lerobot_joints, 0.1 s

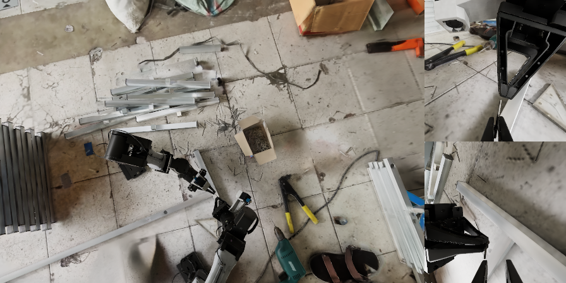R joints 25 80 47 -30 -36 21, 238 -80 106, 8 69 -72, 25 -72 -65, 20. L joints -46 104 22 69 22 5, 235 -33 90, 36 -91 -20, -93 -36 -1, 6. Camera 229 -34 1169, 11 16 -98, 84 -54 0
{"right_j1.pos": 25.1, "right_j2.pos": 80.5, "right_j3.pos": 47.2, "right_j4.pos": -30.4, "right_j5.pos": -35.8, "right_j6.pos": 20.9, "right_grip.pos": 21, "left_j1.pos": -45.8, "left_j2.pos": 103.8, "left_j3.pos": 22.1, "left_j4.pos": 69.1, "left_j5.pos": 22.5, "left_j6.pos": 4.8, "left_grip.pos": 7}

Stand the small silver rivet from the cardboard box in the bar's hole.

{"right_j1.pos": 26.9, "right_j2.pos": 80.3, "right_j3.pos": 44.8, "right_j4.pos": -22.5, "right_j5.pos": -34.1, "right_j6.pos": 24.3, "right_grip.pos": 21, "left_j1.pos": -45.8, "left_j2.pos": 104.1, "left_j3.pos": 22.1, "left_j4.pos": 69.4, "left_j5.pos": 22.4, "left_j6.pos": 4.8, "left_grip.pos": 0}
